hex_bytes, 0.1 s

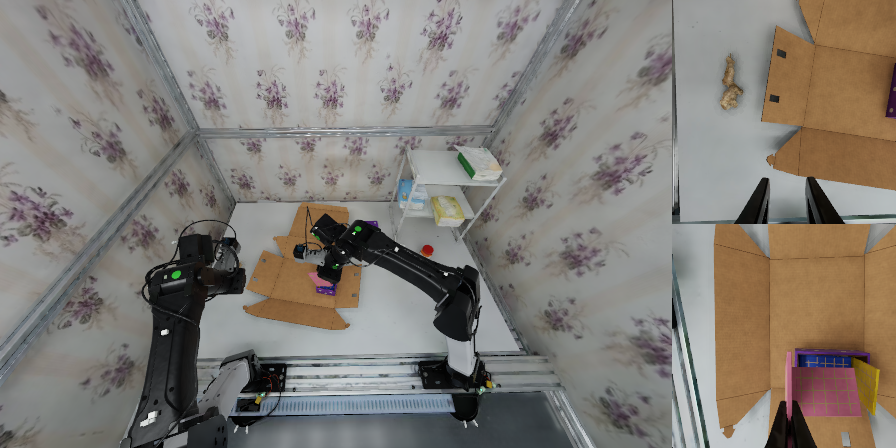R -43 611 304, -42 91 3, 18 5 98, 3. L -283 585 271, 3 90 44, 100 -2 -1, 26. Camera 788, 0 77 64, 100 -1 0

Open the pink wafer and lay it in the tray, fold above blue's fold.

801810819800800800FFF800800800800800800B84
